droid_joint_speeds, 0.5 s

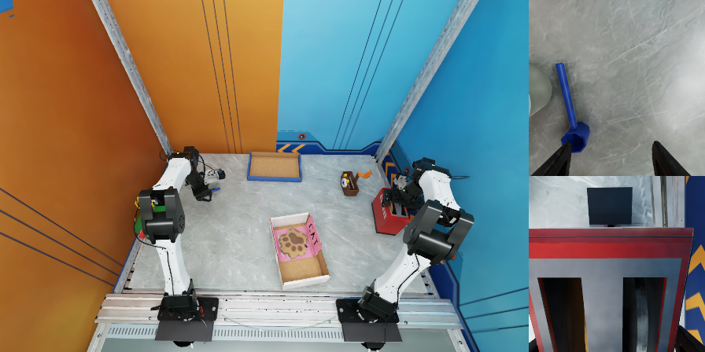R joints -28 112 96 -67 -2 -18, 354 -487 116, 13 -2 -99, -17 -99 0, 92. L joints 4 120 102 -66 11 69, 430 303 92, 11 -18 -98, -91 -41 -3, 66. Camera -123 40 882, 64 1 -77, 1 -100 0

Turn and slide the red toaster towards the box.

[0.00, 0.00, 0.00, 0.00, 0.00, 0.00, 0.00, 0.38, 0.21, 0.04, 0.11, 0.21, 0.14, 0.30]
